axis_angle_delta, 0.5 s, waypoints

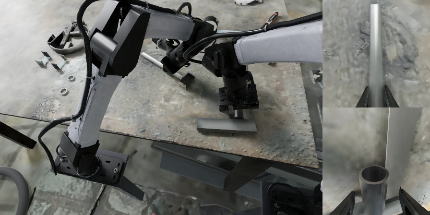R 254 -120 23, -1 -29 -96, 9 -95 29, 61. L 414 147 16, 27 51 -82, 86 -51 -3, 20. Camera -89 -3 574, 49 20 -85, 22 -97 -11

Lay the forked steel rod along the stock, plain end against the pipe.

right position: 2.5 0.4 5.3; rotation: 0.79 -0.61 -0.02 4.8; gripper: 6.1
left position: -1.4 -0.9 4.4; rotation: -0.01 -0.03 -1.00 20.5; gripper: 0.0
